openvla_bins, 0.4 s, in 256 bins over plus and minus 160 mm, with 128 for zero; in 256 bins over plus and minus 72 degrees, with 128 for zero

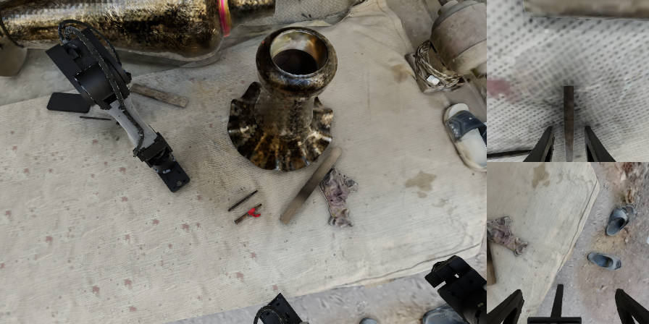R 386 225 486, 35 7 94, 63 72 -29, 92. L -423 -172 954, 0 36 93, 96 26 -10, 32. Camera 841, 0 -36 -93

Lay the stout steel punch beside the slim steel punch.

128 128 128 128 128 128 255 128 128 128 128 128 128 91
